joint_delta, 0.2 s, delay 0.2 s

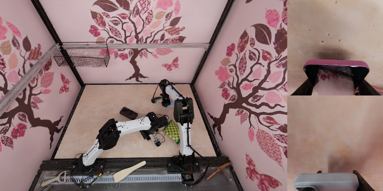R joints 10 131 111 -65 6 -86, 460 -244 48, 10 -9 -99, 99 10 9, 49. L joints -66 132 111 -70 -11 83, 206 -87 42, 18 10 -98, -51 86 -1, 70. Camera -130 -45 877, 64 -2 -77, -2 -100 0

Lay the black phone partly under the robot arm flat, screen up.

R499505496462492499458 L500505505497493502459
